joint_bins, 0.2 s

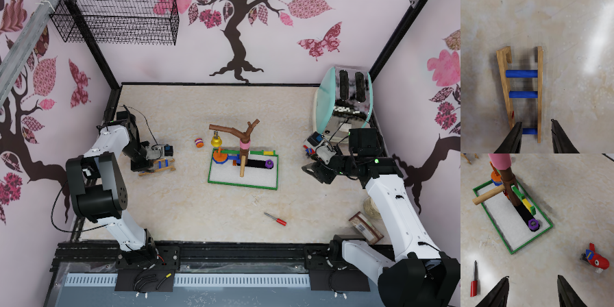R joints 1 62 50 -48 -31 -40, 258 -213 180, 43 52 -74, 76 -65 -1, 51. L joints 11 102 68 -57 10 91, 309 330 55, 4 -18 -98, -98 -18 0, 31. Camera -120 42 918, 49 0 -87, 0 -100 0

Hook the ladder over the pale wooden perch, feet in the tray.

128 128 128 128 128 128 141 127 131 123 135 128 127 84
